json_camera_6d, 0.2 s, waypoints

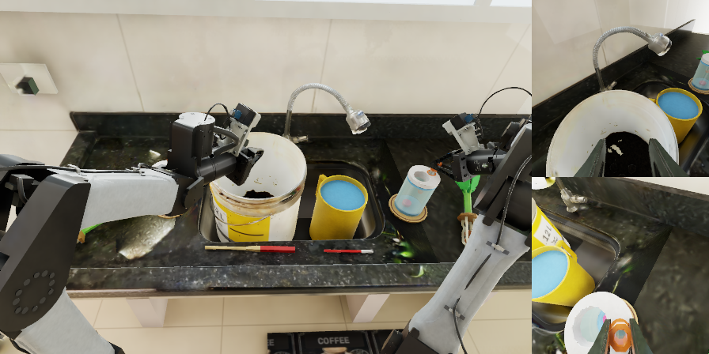R 429 -33 818, -47 -1 88, 85 -28 45, 18. L -29 -60 698, 57 -30 76, 76 55 -35, 40. Camera 702, 4 -70 -71
{"right": {"position": [0.429, -0.033, 0.818], "rotation": [-0.246, -0.959, -0.139, 0.847, -0.283, 0.450], "gripper": 0.018}, "left": {"position": [-0.029, -0.060, 0.698], "rotation": [0.313, -0.778, -0.544, 0.759, 0.549, -0.349], "gripper": 0.040}}

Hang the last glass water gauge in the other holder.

{"right": {"position": [0.429, -0.033, 0.818], "rotation": [-0.252, -0.958, -0.140, 0.848, -0.288, 0.444], "gripper": 0.034}, "left": {"position": [-0.030, -0.060, 0.698], "rotation": [0.316, -0.780, -0.540, 0.762, 0.547, -0.345], "gripper": 0.040}}
